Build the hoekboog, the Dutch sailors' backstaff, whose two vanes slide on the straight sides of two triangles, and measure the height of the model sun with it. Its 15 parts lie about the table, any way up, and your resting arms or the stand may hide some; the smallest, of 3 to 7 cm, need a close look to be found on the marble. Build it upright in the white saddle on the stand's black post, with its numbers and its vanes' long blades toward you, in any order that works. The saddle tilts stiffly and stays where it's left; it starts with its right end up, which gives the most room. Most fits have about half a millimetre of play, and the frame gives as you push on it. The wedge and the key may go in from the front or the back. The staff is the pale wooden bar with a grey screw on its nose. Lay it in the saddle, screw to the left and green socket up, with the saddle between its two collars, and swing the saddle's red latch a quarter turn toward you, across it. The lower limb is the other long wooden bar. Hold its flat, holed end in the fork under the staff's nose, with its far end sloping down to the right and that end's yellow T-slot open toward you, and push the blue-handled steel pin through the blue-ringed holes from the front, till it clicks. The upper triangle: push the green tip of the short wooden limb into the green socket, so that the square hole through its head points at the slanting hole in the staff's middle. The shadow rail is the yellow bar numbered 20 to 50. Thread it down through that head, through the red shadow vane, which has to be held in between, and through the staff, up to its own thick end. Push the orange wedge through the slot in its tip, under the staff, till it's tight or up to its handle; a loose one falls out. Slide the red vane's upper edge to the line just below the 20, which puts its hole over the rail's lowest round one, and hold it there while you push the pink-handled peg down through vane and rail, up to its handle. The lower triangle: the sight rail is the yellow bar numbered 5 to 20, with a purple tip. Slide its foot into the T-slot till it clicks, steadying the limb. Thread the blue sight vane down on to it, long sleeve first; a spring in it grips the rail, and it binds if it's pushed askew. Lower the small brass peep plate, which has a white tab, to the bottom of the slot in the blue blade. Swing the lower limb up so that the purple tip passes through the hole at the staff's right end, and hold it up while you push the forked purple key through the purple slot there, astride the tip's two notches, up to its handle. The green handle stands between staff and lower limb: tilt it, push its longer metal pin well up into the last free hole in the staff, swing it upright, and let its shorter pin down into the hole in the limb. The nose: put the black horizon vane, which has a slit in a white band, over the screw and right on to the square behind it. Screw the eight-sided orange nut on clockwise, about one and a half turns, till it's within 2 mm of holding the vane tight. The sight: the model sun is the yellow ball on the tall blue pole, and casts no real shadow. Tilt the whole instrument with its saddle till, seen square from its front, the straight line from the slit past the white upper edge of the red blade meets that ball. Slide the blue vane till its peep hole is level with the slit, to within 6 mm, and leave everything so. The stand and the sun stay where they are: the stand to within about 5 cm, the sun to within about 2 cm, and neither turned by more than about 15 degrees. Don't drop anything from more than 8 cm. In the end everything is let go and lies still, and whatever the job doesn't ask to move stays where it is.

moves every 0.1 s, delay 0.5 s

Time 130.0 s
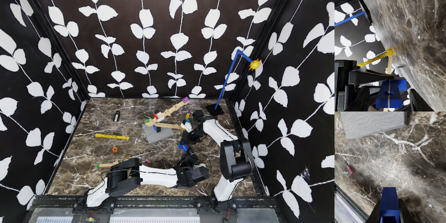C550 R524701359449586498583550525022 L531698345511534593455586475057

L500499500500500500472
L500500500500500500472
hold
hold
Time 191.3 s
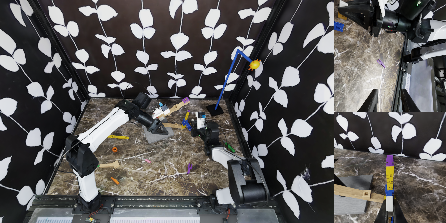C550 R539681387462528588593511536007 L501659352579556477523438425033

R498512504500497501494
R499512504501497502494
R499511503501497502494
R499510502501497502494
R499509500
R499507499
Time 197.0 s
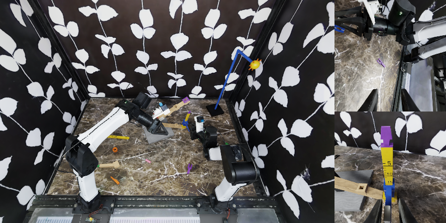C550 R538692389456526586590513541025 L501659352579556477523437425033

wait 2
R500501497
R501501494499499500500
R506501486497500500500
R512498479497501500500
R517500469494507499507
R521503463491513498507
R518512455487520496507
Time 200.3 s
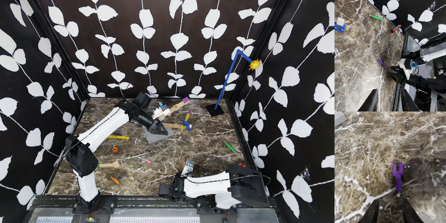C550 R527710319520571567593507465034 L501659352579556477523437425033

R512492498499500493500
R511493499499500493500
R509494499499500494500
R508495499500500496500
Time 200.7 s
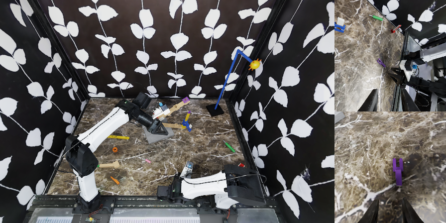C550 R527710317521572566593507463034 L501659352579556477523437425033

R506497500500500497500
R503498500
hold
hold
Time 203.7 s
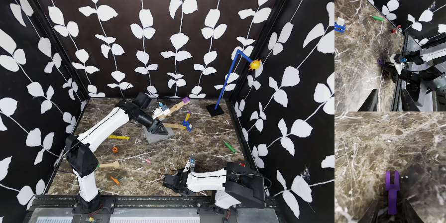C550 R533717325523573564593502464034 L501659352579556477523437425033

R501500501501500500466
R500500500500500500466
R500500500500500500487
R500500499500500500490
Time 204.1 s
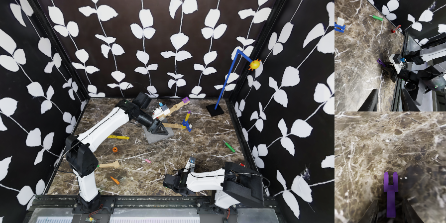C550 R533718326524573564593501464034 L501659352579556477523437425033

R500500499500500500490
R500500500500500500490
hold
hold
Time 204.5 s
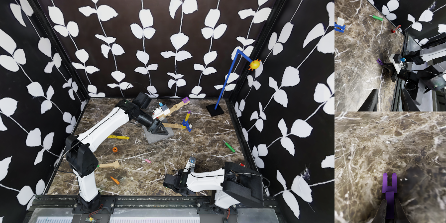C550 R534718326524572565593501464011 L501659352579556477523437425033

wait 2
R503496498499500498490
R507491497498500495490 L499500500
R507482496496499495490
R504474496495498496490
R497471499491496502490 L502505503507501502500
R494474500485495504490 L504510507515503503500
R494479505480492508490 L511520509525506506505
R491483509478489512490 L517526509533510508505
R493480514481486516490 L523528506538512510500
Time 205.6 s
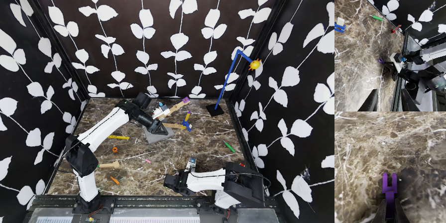C550 R535716326527572564593497464011 L501659352579556477523437425033

R490475518485483520490 L525528507541513510500
R489467522493480521490 L523526511542513510500
R489460525500478521490 L522523515542512509500
R491452527508475520490 L519519523544511509500
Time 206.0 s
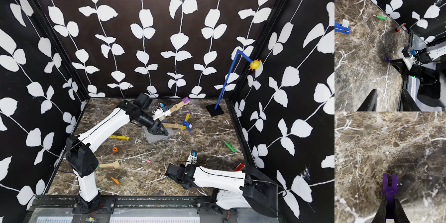C550 R535708329522579557594499465011 L502663353577561481523446419036

R493444529515473519490 L517519529546510510500
R497432529524470515490 L513518535547509511500
R500422529532469511490 L511517539547507512500
R503411530540468506490 L508515540546506512500
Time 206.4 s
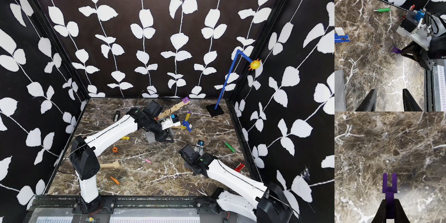C550 R540701336507588547595509469011 L509672351568573492513478403037

R504404530546468502490 L506512539545505513500
R496409536548465500490 L504507537544504514500
R487414541550462499490 L504502535543504514500
R477432549547458501490 L504499535543504514500
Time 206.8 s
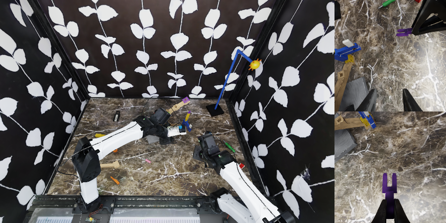C550 R546688343488582555596524484011 L513680355560579514501516401037

R472447555543457502490 L503497535542504515500
R470459550540459503490 L502497536541503516500
R471463541540462503490 L500495535539503516500
R471460527541465503490 L497494533537502516500
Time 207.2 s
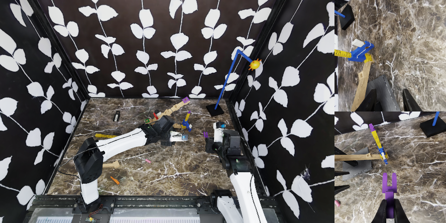C550 R554668352476559577596526510011 L514688362550577539488551415037

R471454518543467502490 L495493530535501516500
R471460507541468500490 L494491526531500515500
R471468499539468499490 L493491522529498515500
R473479492533471498490 L493492517525498513500
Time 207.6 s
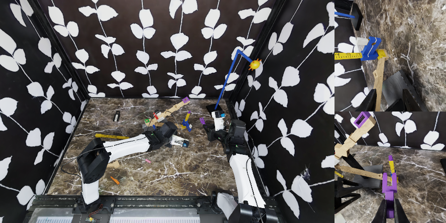C550 R551664370450538578586524544011 L514692370542567561472573438037

R475487488529473498490 L493494514521497512500
R480492487521479499490 L495496509515497508500
R484496489514483499490 L496497505510497505500
R487493489510488499490 L498495503507498502500
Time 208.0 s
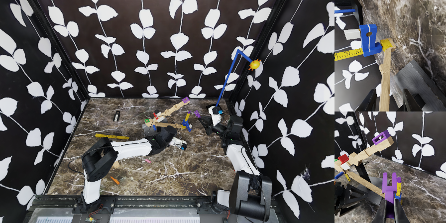C550 R546661379430515570572512569011 L511696377534555576456581461037

R489490489508490499490 L500494502506498501500
R490489490507491499490 L501494502505498500500
R491490490506492500490 L501494501505498499500
R492491491506493500490 L501495501504498499500
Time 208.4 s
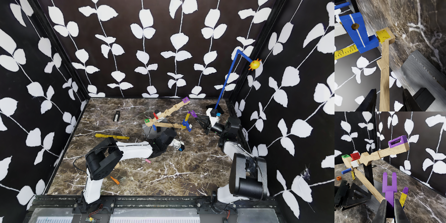C550 R542663380419503559559498581011 L508698380528547583446580473037

R492491491505493500490 L501495501504498499500
R493494492503494500490 L501496501503498499500
R496497494502496500490 L500497501
R498498497
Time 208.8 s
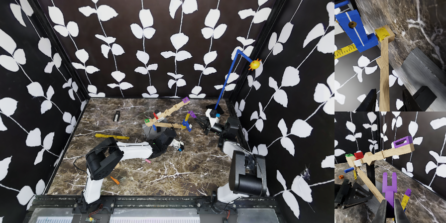C550 R541663380417502556556496583011 L508697380527546584444579475037

hold
hold
hold
hold
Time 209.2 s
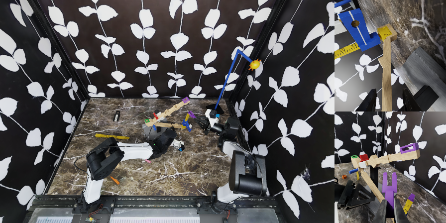C550 R539661378415500552552492585011 L508697380527543586445580477037

hold
hold
L502499504502501500500
L504498509504502500500
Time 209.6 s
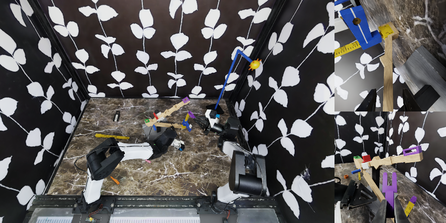C550 R539660377414499551551491586011 L508696381526542587446581477037

L506501515505502501500
L507503519505502501500
L507501520505502501500
L506492518505501498500
L505487518504501497500
L506487517503500496500
L506490517502500496500
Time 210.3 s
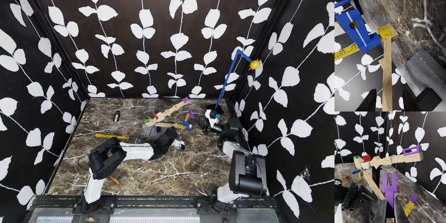C550 R539660377414499551551491586011 L509698382527541587443580480037

L505494516501500497500
L504495514
L503494514
L503494514
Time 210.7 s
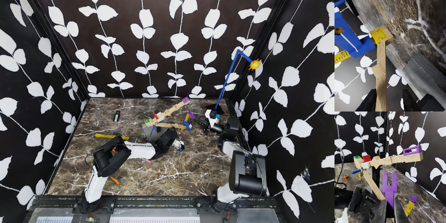C550 R539660377414499551551491586011 L510701385526540588441578482037

L503493513
L503492511501500497500
L503491509501500497500
L502490509501500497500
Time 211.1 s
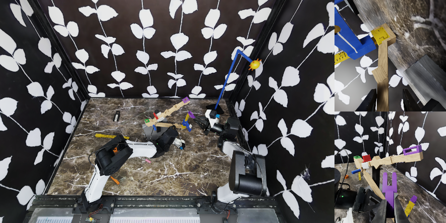C550 R539660377414499551551491586011 L511702387525539588441579482037

L502491508501500497500
L502491508501500497500
L502493507
L501496504
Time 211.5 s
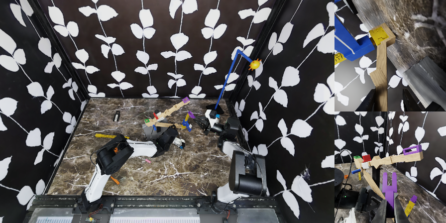C550 R539660377414499551551491586011 L511703388525540588441579482037

hold
hold
hold
L500501500500500500463
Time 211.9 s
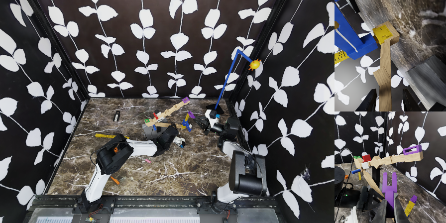C550 R539660377414499551551491586011 L511701390526538589443580482037

L500500500500500500463
L500500500500500500484
L500500500500500500486
L500500500500500500486
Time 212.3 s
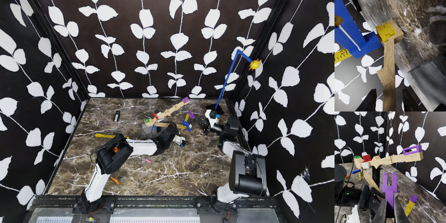C550 R539660377414499551551491586011 L511700391526538589443580482037

L500500500500500500486
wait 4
R499502503497503500490 L502494501501500495490
R499503506495505501490 L505488502502499490490
R496502507492509501490 L509478504504499482490
R495499507491511500490 L513469506505498475490
R492496504490514499490 L515464506506498471490
R492496502489516498490 L514462506506498471490
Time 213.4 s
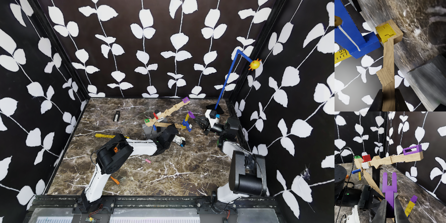C550 R539660377414499551551492586011 L512700391526538589443580482015

R493498501488518496490 L510468505505498476490
R495502499487519494490 L507475505504498482490
R499499501489521492490 L504481504503498486490
R503494502491522489490 L503485503502498489490
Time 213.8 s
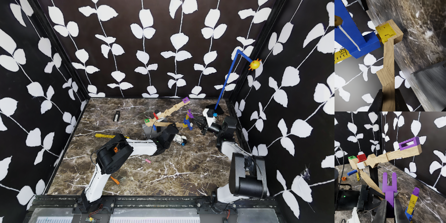C550 R536662379418503557557500582011 L513697391529534589451586484015

R509484505494523487490 L502486503502498490490
R514474507498524485490 L502488503501498491490
R520470504499525484490 L502488503501498491490
R524471498498525482490 L501490502501499493490
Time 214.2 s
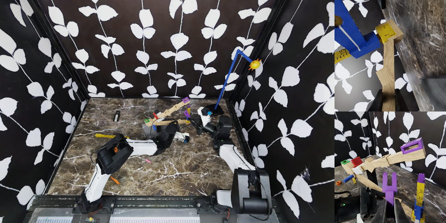C550 R532660378427513567568505573011 L516692392533526591464592487015

R527473492496525479490 L500493502501499495490
R528475488494524477490 L500496501
R525482489489521475490 L499498501
R522491490485519474490
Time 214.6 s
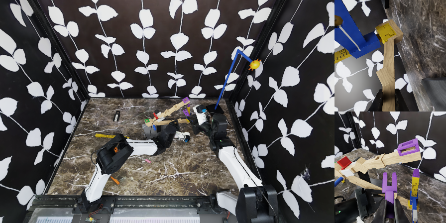C550 R531656378444526579581501558011 L517690392534524591468594487015

R515499495482515474490
R510509498480512474490
R506509502482509476490
R504503504486507478490
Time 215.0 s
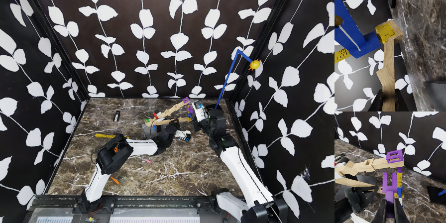C550 R535648376467538586590486541011 L517688393534522591473595488015

R500496509492505485490
R496491513497503490490
R496490514500502495490
R495489514502501499490
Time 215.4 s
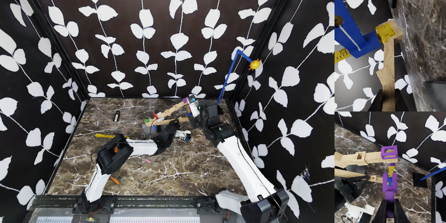C550 R535646376488557581589470534011 L517688393534522591473596488015

R498489510503500500490
R499489506503500501490
R500489505504500501490
R500489505504500501490
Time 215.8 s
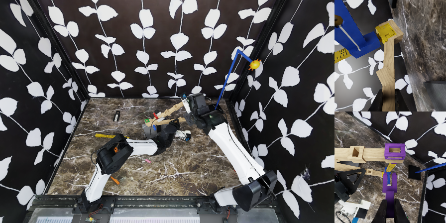C550 R533647379500567575585460535011 L517688393534522591473596487015

R500489505504501501490
R500489505504501502490
R500489505503501502490
R499490504503501502490
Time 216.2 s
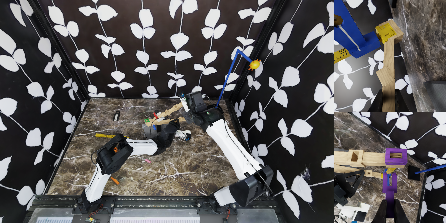C550 R532648381501567574584459536011 L517688393534522591473596487015

R500494503
R500499502
R500501502
hold
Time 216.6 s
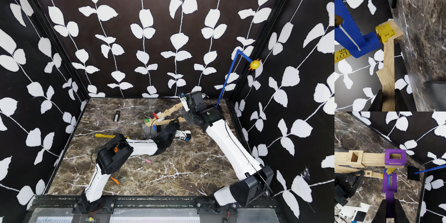C550 R532647381501567575584459536011 L517688393534522591473596487015

hold
hold
hold
hold
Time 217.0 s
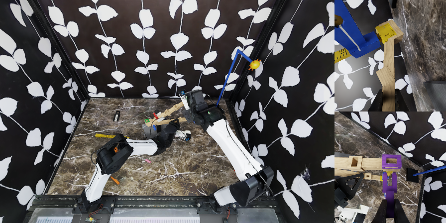C550 R532644381500565576584459535011 L517688393534522591473596487015

L500499500501501500490
L501498499
L500498499
L500498499
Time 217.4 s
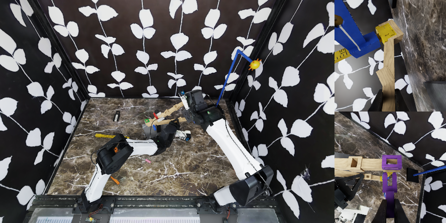C550 R532645382501565576585459534011 L517688393534522591473596487015

L500498499
L500498499
L500498499
L500498499
L500498499
L500498499
L500498499
L500497500
L500498500
L500498500
L500498500
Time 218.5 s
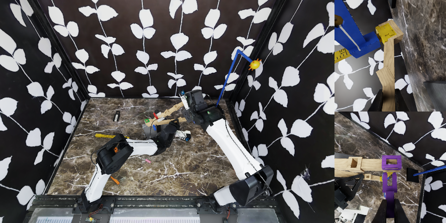C550 R532645382501565576585459534011 L517688393535522591473595488015

hold
hold
hold
hold
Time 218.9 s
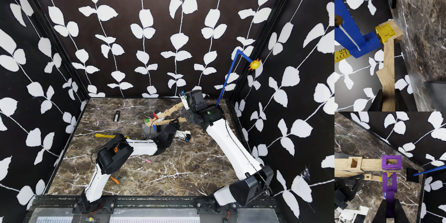C550 R532645382501565576585459534011 L517688392535521591473595488016

L501494500502500496490
L502489500503500493490
L503485500504501491490
L504483500504501489490
L504484500504501490514
L503484500503501491500
L503485500503501492505
L504485498503501493493
L505483496504501492495
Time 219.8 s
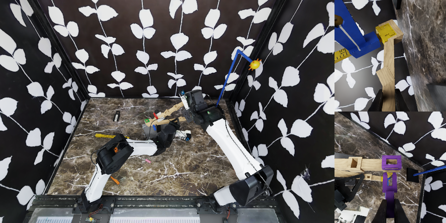C550 R532645382501565576585459534011 L518686392537517591477597491016

L505482496505501491500
L504483497504501491500
L504484497504501492500
L504489497503501495500
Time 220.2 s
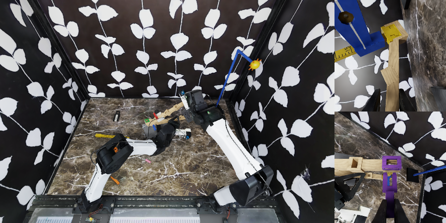C550 R532645382501565576585459534011 L518683393538513592484598493024

L504494497502500498500
L503498497500500501500
L503502497500500503500
L503502497
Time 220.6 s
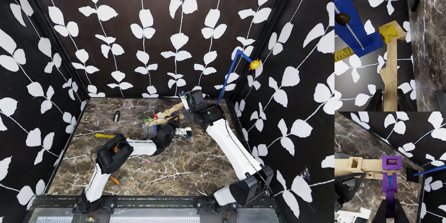C550 R532645382501565576585459534011 L518680393539508592491599496022

L503502497499500503500
L503502497499500503500
L503502497499500503500
L503501497
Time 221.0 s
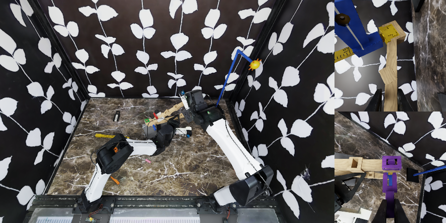C550 R532645382501565576585459534011 L518679393539506592493600497022

L503501497
L503500497
L503498497
L503497498
L502496499
L502495499
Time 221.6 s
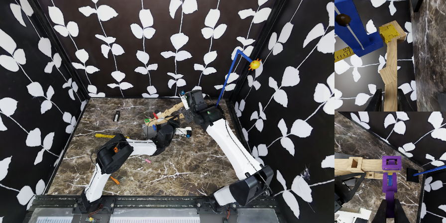C550 R532645382501565576585459534011 L518680393539507592492600496022

L502494499
L502494499
L502494500
L502494500
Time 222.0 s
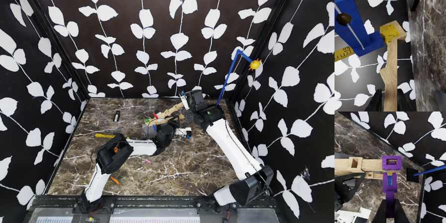C550 R532645382501565576585459534011 L518681393539509592490599495022

L502495500
L501496500
L501497500
L501498499
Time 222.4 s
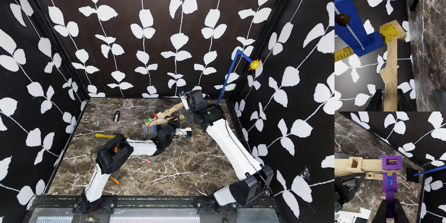C550 R532645382501565576585459534011 L518681393538509592489599495022

L501498499
L501498499
L501498499
L501498499
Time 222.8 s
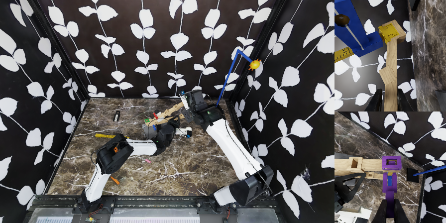C550 R532645382501565576585459534011 L518680393538508592490599495022

L501498500
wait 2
L500497500
L500495500
L500493500
L501492500
L500493500
L500497500
L500501500
L500503500
L499503500
L499504500
L499504500
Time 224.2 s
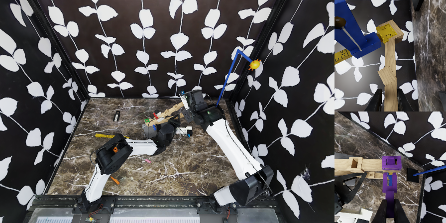C550 R532645382501565576585459534011 L519678393539507592491600496022

L499504500
L499504500
L499504500
L499504500
L499504500
L499504500
L499504500
L499504500
L499503500
L499503500
L499503500
L499502500
L499502500
L499502500
L499502500
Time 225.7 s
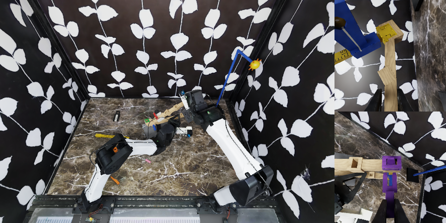C550 R532645382501565576585459534011 L519678393538507592491599496022

L500502500
L500502500
L499502500
L499502500
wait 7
L500502500
L500503500
L500503500
L500503500
L500502500
hold
hold
hold
